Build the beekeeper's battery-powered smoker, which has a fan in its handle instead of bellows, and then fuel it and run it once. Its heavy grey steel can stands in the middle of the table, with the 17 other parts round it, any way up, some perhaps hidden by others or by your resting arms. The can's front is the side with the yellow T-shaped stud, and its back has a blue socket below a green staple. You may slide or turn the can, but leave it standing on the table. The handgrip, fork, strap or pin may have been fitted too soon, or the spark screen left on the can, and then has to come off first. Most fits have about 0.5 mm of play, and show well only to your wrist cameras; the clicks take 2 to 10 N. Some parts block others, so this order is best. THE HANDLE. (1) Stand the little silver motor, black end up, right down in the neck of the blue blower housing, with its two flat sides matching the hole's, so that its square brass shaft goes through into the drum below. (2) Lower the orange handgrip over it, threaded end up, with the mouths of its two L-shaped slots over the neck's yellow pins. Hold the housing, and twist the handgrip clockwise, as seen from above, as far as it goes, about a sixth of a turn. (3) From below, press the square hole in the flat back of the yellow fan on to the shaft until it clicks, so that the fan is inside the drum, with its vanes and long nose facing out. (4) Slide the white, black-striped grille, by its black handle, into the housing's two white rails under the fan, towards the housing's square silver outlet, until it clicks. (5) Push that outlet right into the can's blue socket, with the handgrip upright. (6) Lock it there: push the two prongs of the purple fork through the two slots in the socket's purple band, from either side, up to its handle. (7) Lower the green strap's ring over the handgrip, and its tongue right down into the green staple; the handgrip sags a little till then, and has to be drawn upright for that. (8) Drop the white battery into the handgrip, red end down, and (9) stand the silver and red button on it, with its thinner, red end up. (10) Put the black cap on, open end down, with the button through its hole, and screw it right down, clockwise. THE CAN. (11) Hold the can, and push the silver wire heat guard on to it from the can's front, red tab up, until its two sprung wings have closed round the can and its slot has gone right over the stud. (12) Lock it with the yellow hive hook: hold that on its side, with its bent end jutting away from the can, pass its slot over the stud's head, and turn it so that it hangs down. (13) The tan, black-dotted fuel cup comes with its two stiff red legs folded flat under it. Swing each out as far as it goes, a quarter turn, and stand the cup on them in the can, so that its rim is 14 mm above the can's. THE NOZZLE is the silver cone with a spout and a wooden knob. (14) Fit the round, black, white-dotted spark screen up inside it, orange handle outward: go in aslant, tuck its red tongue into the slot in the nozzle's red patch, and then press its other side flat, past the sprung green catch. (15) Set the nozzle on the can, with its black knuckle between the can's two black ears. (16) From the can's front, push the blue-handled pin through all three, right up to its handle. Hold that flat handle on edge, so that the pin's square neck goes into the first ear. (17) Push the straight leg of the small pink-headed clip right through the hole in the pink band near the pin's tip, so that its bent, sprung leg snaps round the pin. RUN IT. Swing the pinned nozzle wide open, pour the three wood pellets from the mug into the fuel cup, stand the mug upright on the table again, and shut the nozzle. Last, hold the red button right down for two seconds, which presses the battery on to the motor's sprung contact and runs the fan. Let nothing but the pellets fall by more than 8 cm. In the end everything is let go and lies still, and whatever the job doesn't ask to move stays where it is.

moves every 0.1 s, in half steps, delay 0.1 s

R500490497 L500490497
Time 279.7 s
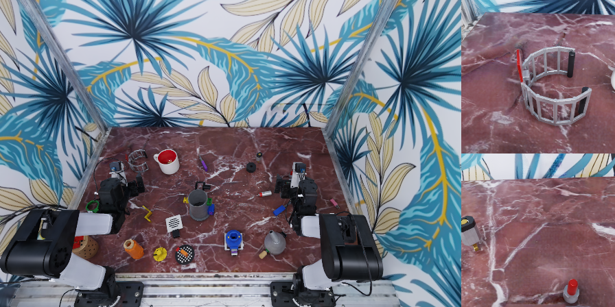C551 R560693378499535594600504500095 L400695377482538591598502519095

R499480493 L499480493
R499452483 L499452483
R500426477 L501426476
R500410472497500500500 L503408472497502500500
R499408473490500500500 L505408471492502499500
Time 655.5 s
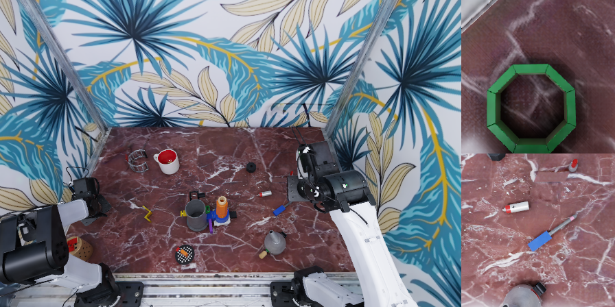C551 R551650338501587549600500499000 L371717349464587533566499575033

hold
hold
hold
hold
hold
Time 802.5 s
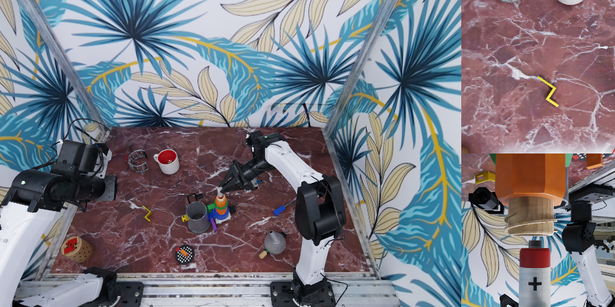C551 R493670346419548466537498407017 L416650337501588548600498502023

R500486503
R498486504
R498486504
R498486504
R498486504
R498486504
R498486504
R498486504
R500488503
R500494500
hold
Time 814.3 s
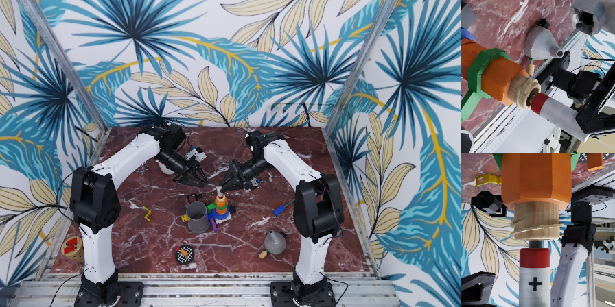C551 R493671347419548466538497407017 L481672352576553463558419503023

R502504499
R502504499
R500504497
hold
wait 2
R498504501
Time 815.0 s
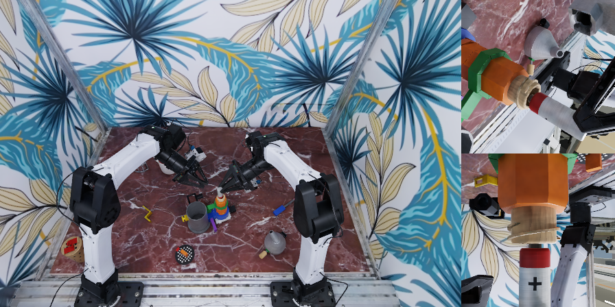C551 R493671347420548465538497407017 L481672352576553463558419503023

R500506500
R500506500
hold
hold
hold
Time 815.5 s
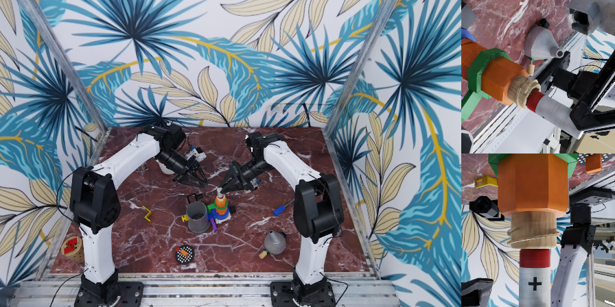C551 R493672347419548466538497407017 L481672352576553463558419503023

R500504500
R500506500
R500506500
R500506500
R501506502
R501506502
R501506502
R500506500
R500506500
R500506500
R501506502
R501506502
R501506502
R501506502
R501506502
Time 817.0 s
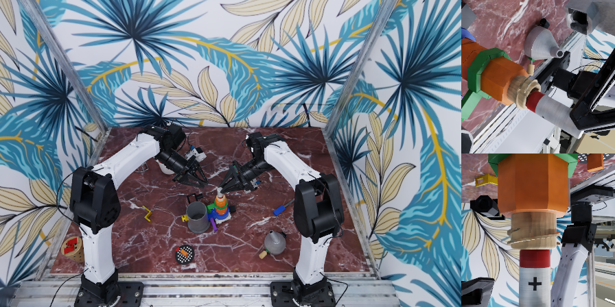C551 R493672347419547466537497407017 L481672352576553463558419503023

R501508502
R501508502
R501508502
R501508502
R501508502
R501508502
R501508502
R501506502
R501506502
R501506502
R501506502
R501506502
R501506502
R501506502
R501506502
R503506500
R503506500
R503506500
R503508500
R503508500
R503508500
R502508499
R502508499
R502508499
R502508499
R502508499
R502508499
R502508499
R502508499
R502508499
R502508499
R502508499
R502508499
R502508499
R502508499
R502508499
R502508499
R502508499
R502508499
R502508499
R502508499
R502508499
R502508499
R502508499
R502508499
R502508499
R502508499
R502518499
R502526499
R503532497
R503532497
R497518497
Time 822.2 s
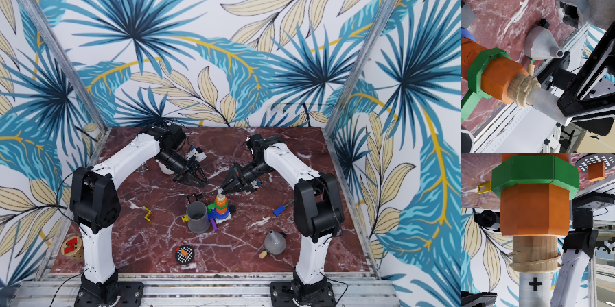C551 R493677348419549466537497407017 L481672352576553463558419503023

R497498497
R499498498
R499500498
hold
R499494498
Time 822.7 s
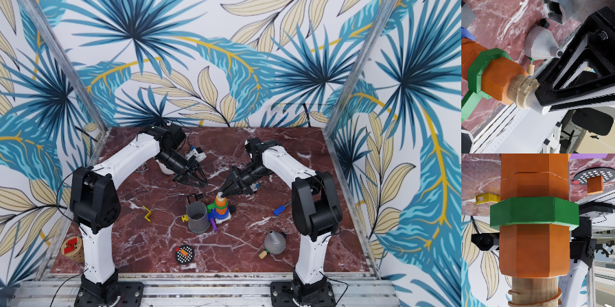C551 R493680348420549466538497407017 L481672352576553463558419503023

R499490498
R500488497
R500490497
R500488497
R499488498
R499488498
R499488498
R499488498
R500488497
R499490498
R499490498
R497490497
R499494498500500503515
R499498498500500500515
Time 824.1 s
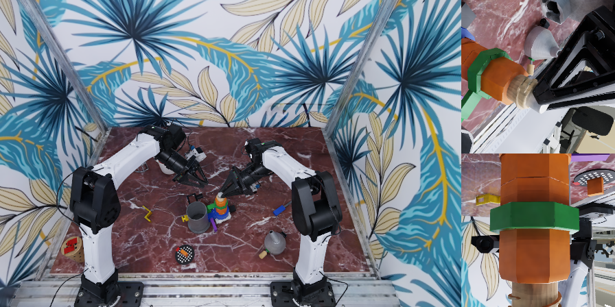C551 R493681348420550466538498407018 L481672352576553463558419503023

R499498498500500500513
R500498497
R502498496
R502498496
R502498496
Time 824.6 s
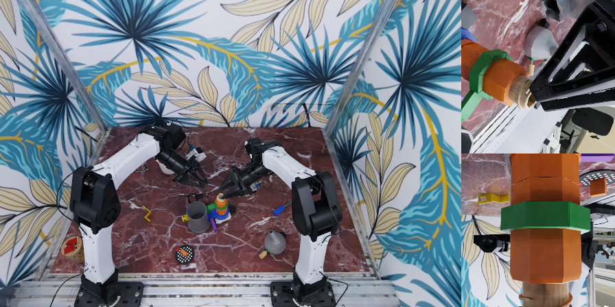C551 R493681348420549467538499407031 L481672352576553463558419503023

R502498496
R502498496
R502498496
R502498496
R502498496
R502498496
R500498497
R500498497
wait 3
R506494501
R514490504
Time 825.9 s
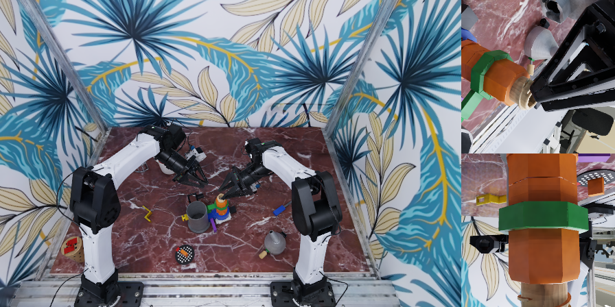C551 R493681348420550466538498407031 L481672352576553463558419503023

R534486514499504498500
R553478527500508500500
R579476547503518497500
R598482557505526493500
R614500565506534488500
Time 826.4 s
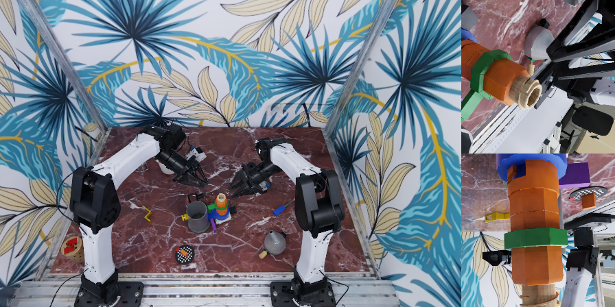C551 R504683351422555470531492405031 L481672352576553463558419503023

R623512573506540482500
R627520577506542479500
R628526582507546477500
R629530586507548477500
R631530592508548475500
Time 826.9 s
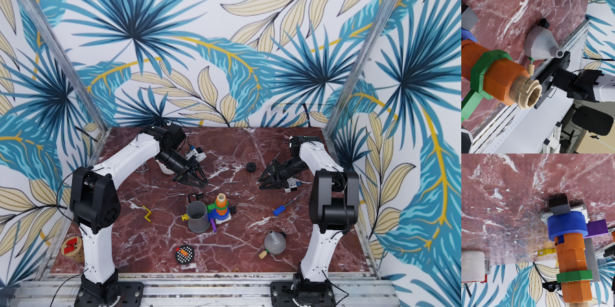C551 R531690364427567490502487401031 L481672352576553463558419503023

R632528596510548474500
R633526601511548473500
R626522596511548473500
R622520594513546474500
R605514585512540477500
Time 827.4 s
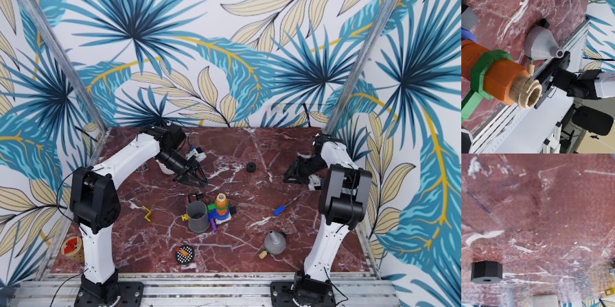C551 R556699376440580508472488405031 L481672352576553463558419503023

R593508579513536481500
R564504566513526487500
R544500557514520491500
R521498548515512496500
R508494542514508499500
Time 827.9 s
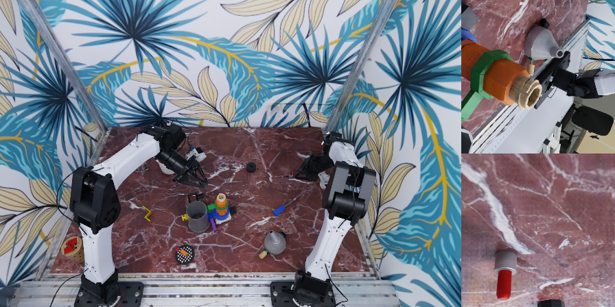C551 R573706385455587518452493412031 L481672352576553463558419503023

R502490537514506501500
R498490532513504503500
R495486529513502503500
R495484525513500503500
R496484524511500504500
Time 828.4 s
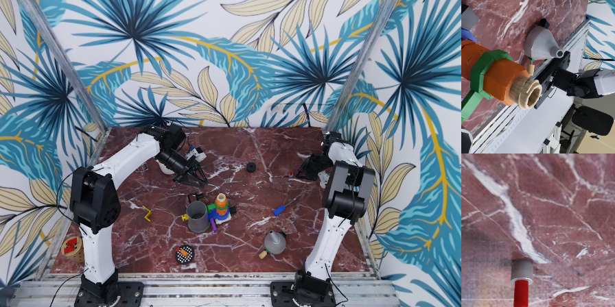C551 R574708388457588520449495414031 L481672352576553463558419503023

R495482522511500504500
R495482522511500504500
R495482522511500504500
R495482522512500506500
R495482522512500506500
R494482521511500504500
R494482518509500505500
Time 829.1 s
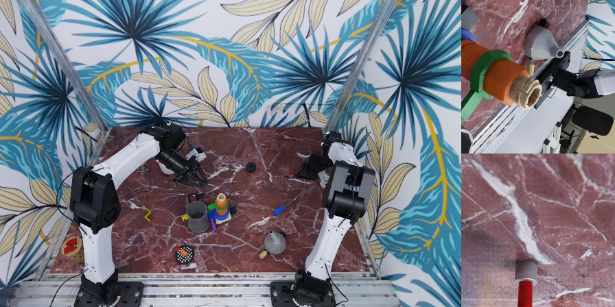C551 R574708388458588521449496414031 L481672352576553463558419503023

R494482518509500505500
R494482518509500505500
R494482518509500505500
R494482518509500505500
R494482518509500505500
R493482516509500505500
R496484514508500504500
R498486510505500503500
R499488508
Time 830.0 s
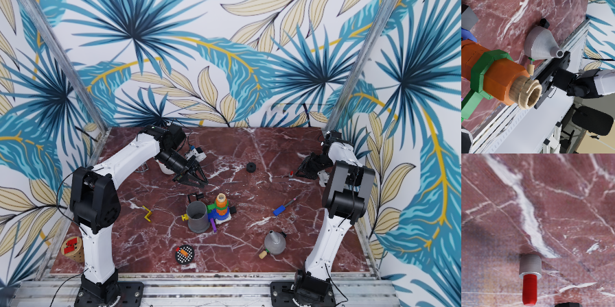C551 R574708389456587523449497414031 L481672352576553463558419503023

R498488507
R498490507
R498492504
R498492504
R500494503
R500494503
R500494503
R497494503
R497494503
R498494501
R500494503
R500494503
R500494503
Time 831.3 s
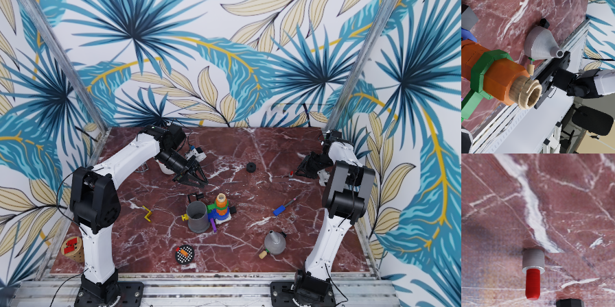C551 R574707390455586524449498414032 L481672352576553463558419503023

R500494503
R498496501
R498496501
R498496501
R498496501
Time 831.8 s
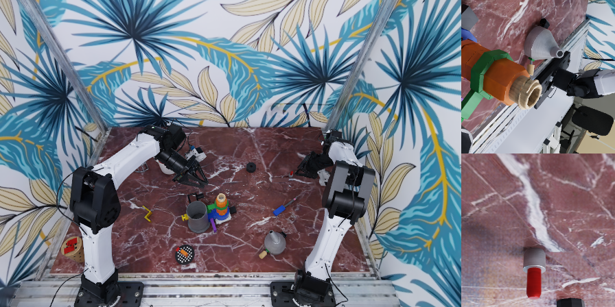C551 R574707390455586524449498414032 L481672352576553463558419503023

R498496501
R500496500
R500496500
hold
hold
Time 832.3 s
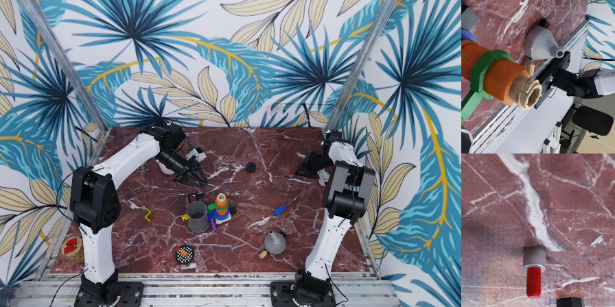C551 R573707390455586524449498414032 L481672352576553463558419503023

hold
hold
hold
hold
R495502504502504499495
